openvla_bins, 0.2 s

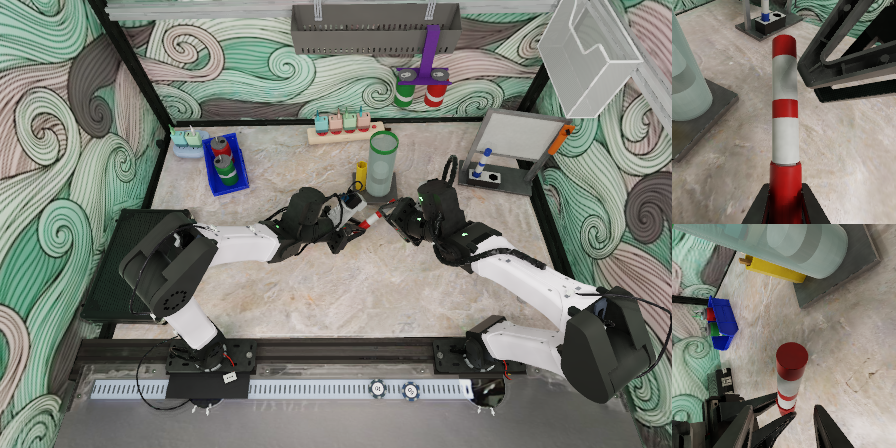R 123 -21 847, -52 -21 83, 62 58 53, 41. L 57 10 884, 82 -3 57, 42 71 -56, 19. Camera 876, -2 -51 -86

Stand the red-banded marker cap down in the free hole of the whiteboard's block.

125 128 135 125 129 127 110 128 128 128 128 128 128 0
